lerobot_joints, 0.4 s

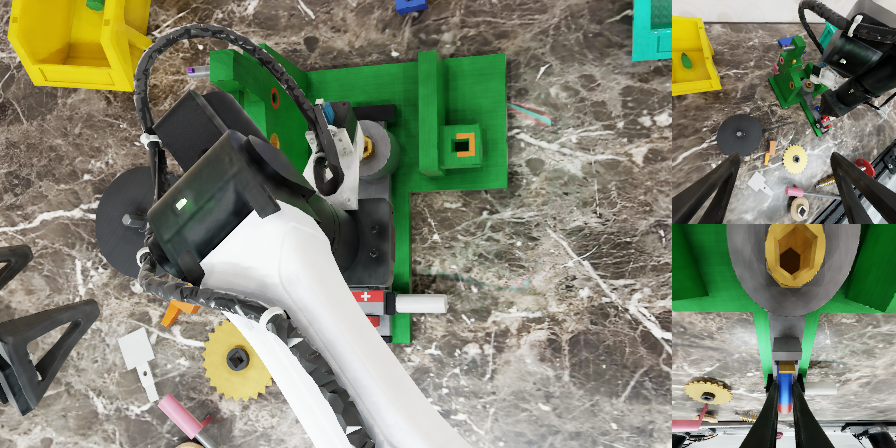R joints 43 135 122 -82 -4 40, 313 1 59, -11 -2 -99, 5 -100 1, 15. L joints -7 64 57 -45 26 5, 284 205 206, 52 -48 -71, -42 -87 28, 94. Camera 299 -189 692, 7 32 -95, 3 -95 -32
{"right_j1.pos": 42.7, "right_j2.pos": 135.4, "right_j3.pos": 122.0, "right_j4.pos": -81.7, "right_j5.pos": -3.7, "right_j6.pos": 40.3, "right_grip.pos": 16, "left_j1.pos": -6.7, "left_j2.pos": 63.9, "left_j3.pos": 56.9, "left_j4.pos": -45.2, "left_j5.pos": 25.5, "left_j6.pos": 4.6, "left_grip.pos": 100}

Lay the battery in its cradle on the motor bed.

{"right_j1.pos": 42.6, "right_j2.pos": 135.4, "right_j3.pos": 122.3, "right_j4.pos": -81.1, "right_j5.pos": -2.7, "right_j6.pos": 40.2, "right_grip.pos": 0, "left_j1.pos": -6.7, "left_j2.pos": 63.9, "left_j3.pos": 56.9, "left_j4.pos": -45.2, "left_j5.pos": 25.5, "left_j6.pos": 4.6, "left_grip.pos": 100}
